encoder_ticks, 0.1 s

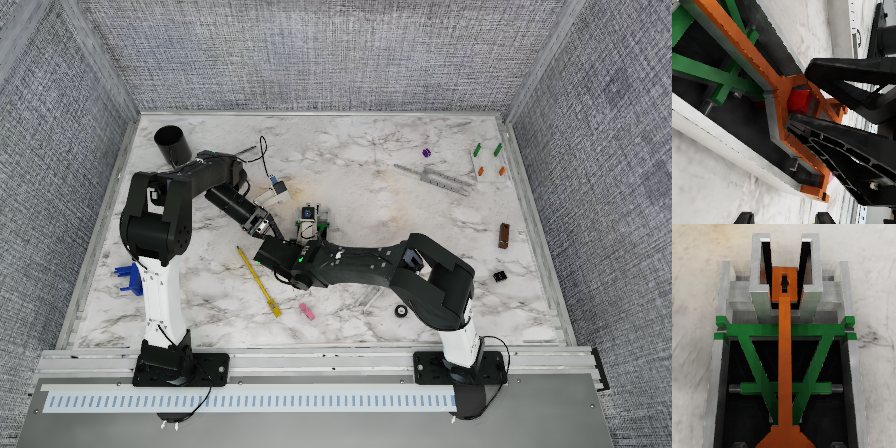R joints 65 113 73 -30 41 60, 277 29 56, 70 -5 -71, -5 -100 1, 37. L joints -11 126 86 -77 55 49, 290 106 67, -42 -75 -52, -51 -28 82, 28. Camera -144 -15 923, 48 -2 -87, -1 -100 2
2788,3336,2883,1704,2509,2733,37,1923,3477,3026,1172,2668,2605,28

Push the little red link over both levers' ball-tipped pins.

2792,3337,2884,1701,2508,2740,38,1923,3477,3026,1172,2668,2605,28
